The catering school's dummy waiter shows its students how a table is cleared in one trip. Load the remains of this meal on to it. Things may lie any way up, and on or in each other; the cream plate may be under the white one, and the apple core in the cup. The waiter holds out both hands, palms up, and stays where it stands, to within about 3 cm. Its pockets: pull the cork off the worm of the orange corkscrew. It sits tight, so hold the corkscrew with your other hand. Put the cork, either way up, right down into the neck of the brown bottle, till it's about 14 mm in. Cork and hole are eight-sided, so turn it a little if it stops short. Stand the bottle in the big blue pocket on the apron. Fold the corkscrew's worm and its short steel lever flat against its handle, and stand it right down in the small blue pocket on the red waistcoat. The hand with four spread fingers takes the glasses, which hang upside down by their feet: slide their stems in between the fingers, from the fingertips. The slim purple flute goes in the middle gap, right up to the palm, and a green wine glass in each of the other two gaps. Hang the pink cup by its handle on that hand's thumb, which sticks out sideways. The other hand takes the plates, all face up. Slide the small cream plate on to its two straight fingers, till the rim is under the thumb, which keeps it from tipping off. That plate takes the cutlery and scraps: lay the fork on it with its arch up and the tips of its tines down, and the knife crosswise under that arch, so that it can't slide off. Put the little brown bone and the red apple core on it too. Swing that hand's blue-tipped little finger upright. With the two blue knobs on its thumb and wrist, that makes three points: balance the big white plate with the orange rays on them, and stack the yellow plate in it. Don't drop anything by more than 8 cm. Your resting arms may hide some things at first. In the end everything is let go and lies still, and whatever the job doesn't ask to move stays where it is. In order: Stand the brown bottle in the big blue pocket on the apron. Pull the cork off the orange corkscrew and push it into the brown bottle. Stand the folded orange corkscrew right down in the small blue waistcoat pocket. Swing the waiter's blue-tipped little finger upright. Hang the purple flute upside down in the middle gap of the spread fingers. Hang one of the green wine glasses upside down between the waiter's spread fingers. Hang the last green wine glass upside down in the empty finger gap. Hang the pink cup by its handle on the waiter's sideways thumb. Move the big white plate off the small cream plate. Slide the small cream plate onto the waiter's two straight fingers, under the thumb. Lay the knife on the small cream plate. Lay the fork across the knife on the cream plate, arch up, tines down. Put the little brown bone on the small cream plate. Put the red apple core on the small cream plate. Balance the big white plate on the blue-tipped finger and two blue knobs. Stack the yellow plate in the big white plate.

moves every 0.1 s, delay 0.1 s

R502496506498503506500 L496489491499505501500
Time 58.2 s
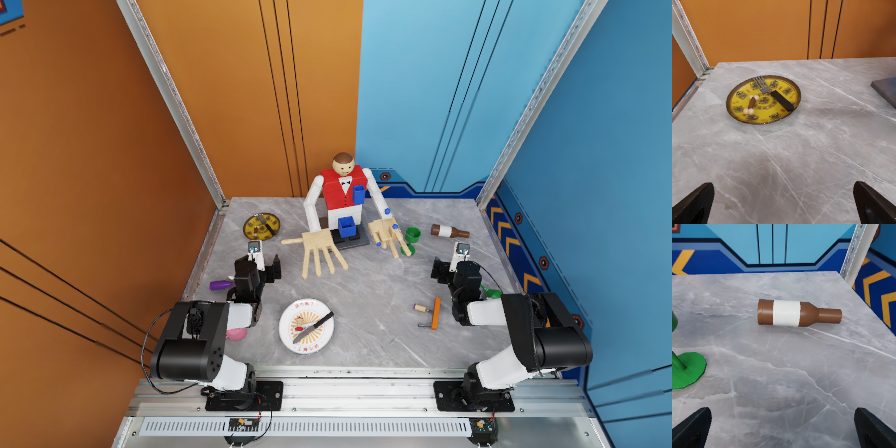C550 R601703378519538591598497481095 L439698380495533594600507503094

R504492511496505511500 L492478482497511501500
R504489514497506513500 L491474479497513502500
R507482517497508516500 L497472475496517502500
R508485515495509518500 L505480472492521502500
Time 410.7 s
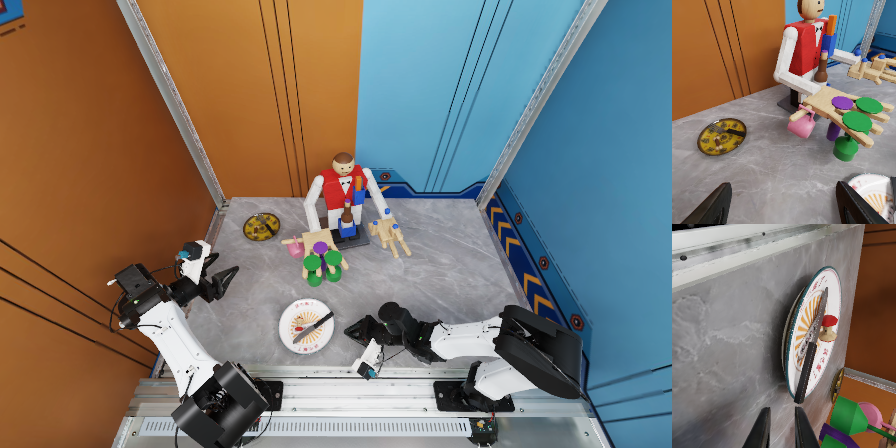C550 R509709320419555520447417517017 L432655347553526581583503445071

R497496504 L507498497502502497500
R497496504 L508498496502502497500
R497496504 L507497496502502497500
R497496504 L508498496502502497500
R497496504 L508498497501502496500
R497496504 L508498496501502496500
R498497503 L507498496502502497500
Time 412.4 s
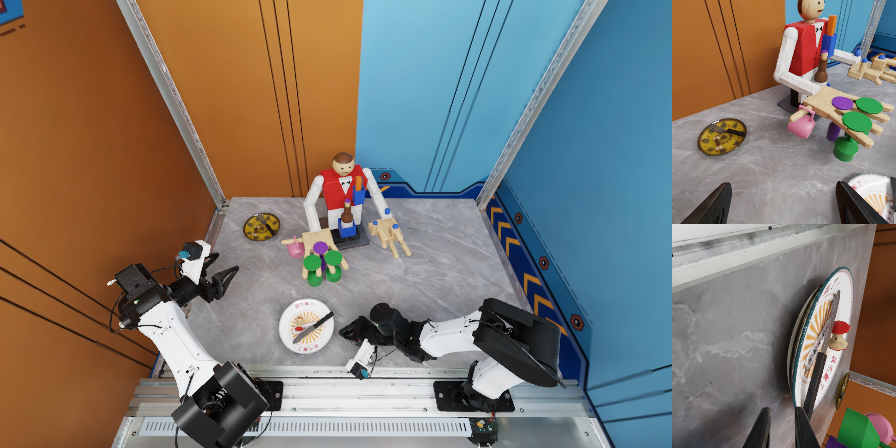C550 R504713320421558520445418516017 L432654347553526581583503445071

R484499505501501504500 L507498496502502497500
R489498504500501503500 L507498496501502496500
R492500503 L508498497501502496500
R492500502 L508498497502502497500
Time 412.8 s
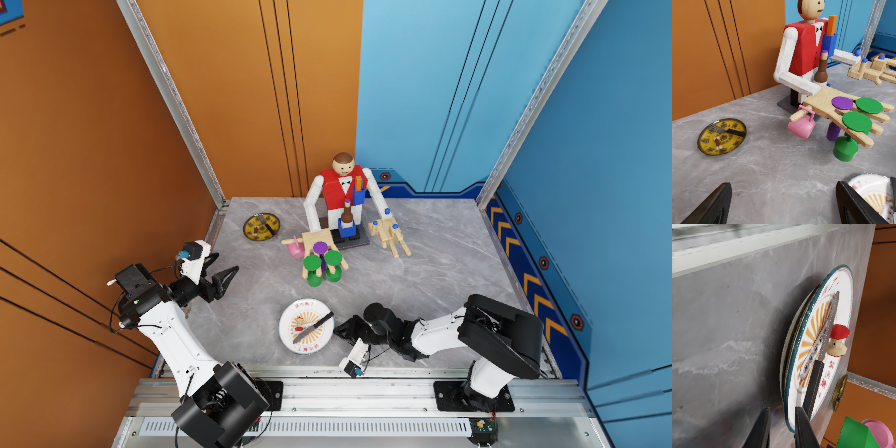C550 R500714322420556521446417515017 L432655347553526581583503445071

R491502501 L507498497502502497500
R491503501 L507498496502502497500
R491502502 L508498496501503497500
R493500502 L508498496501502496500
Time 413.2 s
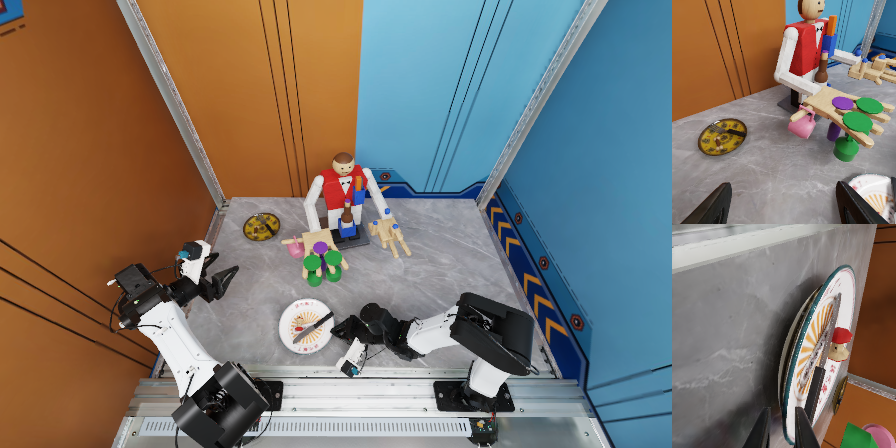C550 R498715322420556520446417515017 L432654347553526581583503445071

R495499501 L507498497501502496500
R497498500 L507497497502502497500
R498498499 L507497497502502497500
R498498499 L507497497502502497500
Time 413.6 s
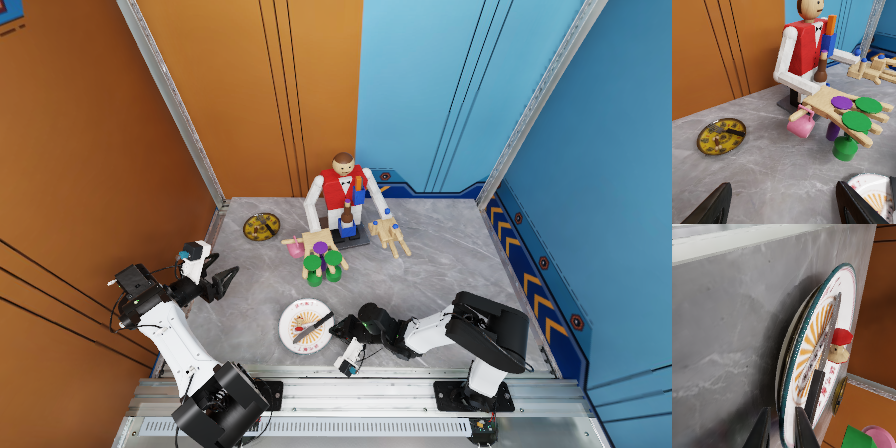C550 R497715323420556521446417515017 L432655347553526581583503445071

R498498499 L507497497502502497500
R499499499 L507497497502502497500
R499498500 L507497497502502497500
L506498497501502497500
L505499498501502497500
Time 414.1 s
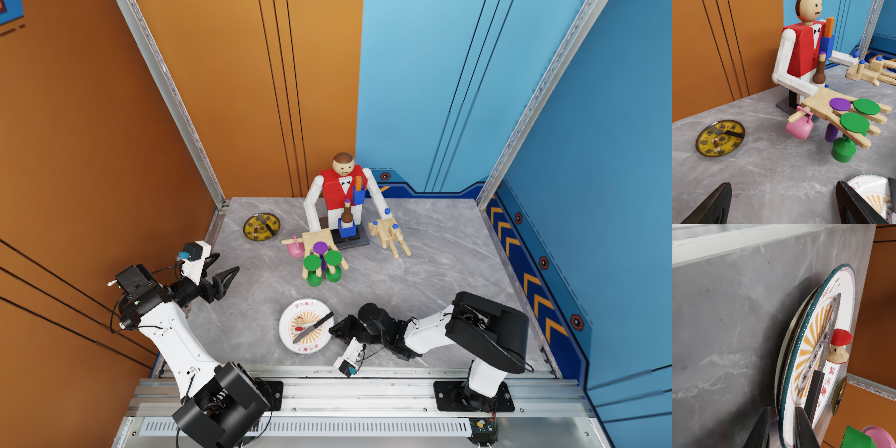C550 R497715323420556521446417515017 L432654346554525581583503444071

L503500499
L503500499
L502501499
L502502499
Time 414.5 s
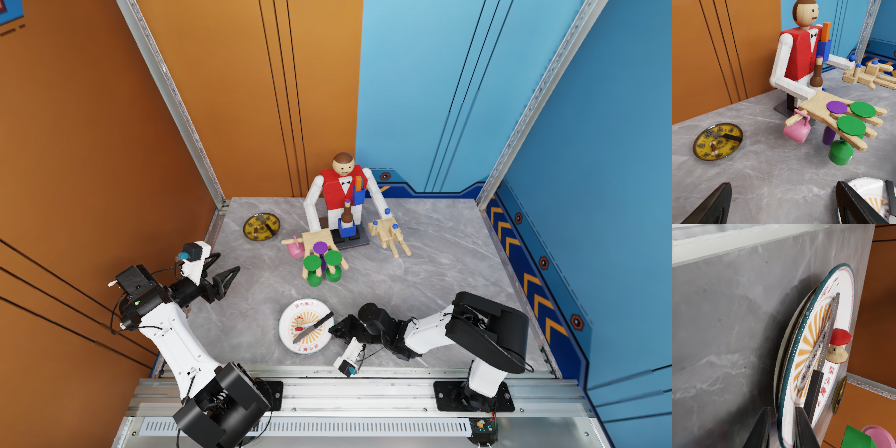C550 R497715323419556521447417516017 L433654346555523580582502443071

L502502499
L502502499
L501502499
R501502499 L501501499
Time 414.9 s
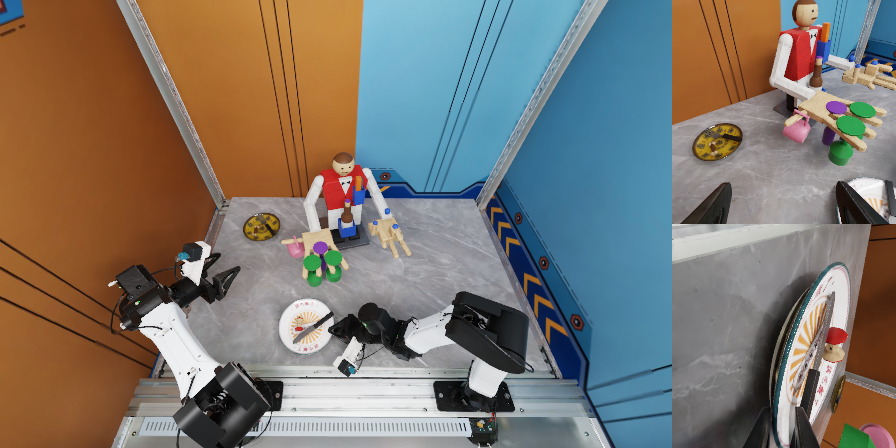C550 R497715323419555521448416516017 L433654346555523580582502443071

R501502499
R501502499
R501502499
R501502499
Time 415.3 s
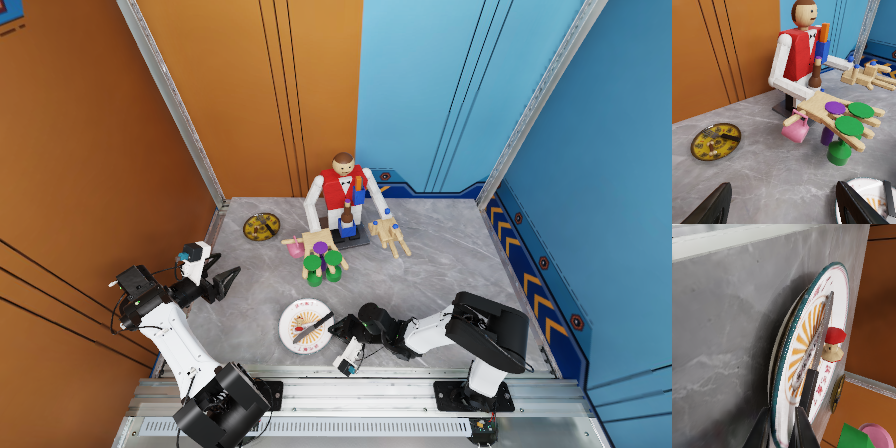C550 R496714323419554521448416516017 L433654346555523580582501443071

R501502499
R501502499
R501502499
R501502499
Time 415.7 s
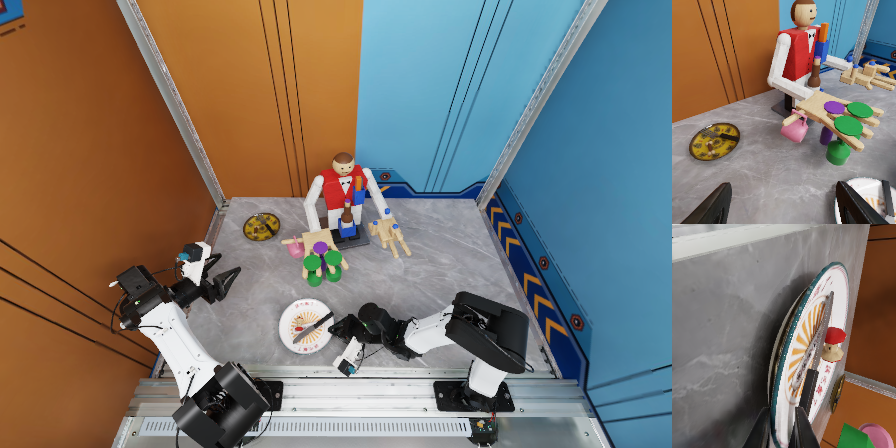C550 R496714323419554521448416516017 L434654346556523580582501443071

R501502499
R501502499
R501502499
R501502499
R501502499
R501502499
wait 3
R502500499
R502500499
R502500499500500500483
R502500499500500500483
R502499499500500501495
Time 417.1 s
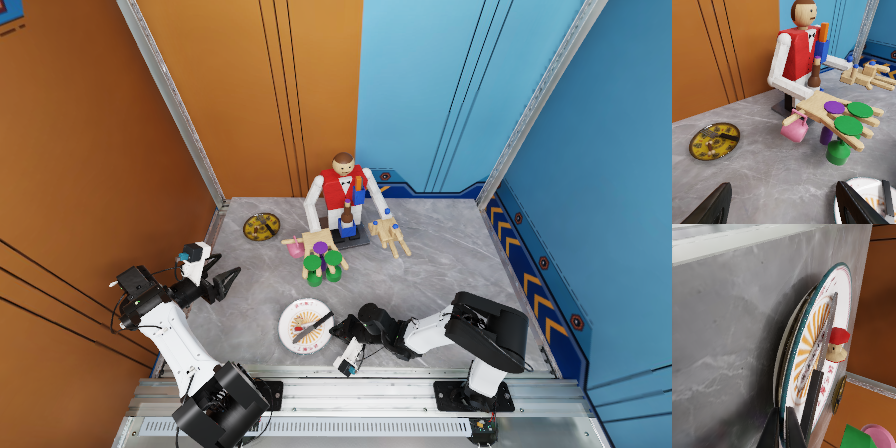C550 R497715323419555521448416516005 L433654346556523580582501443071

R502499499
R502499499
hold
hold
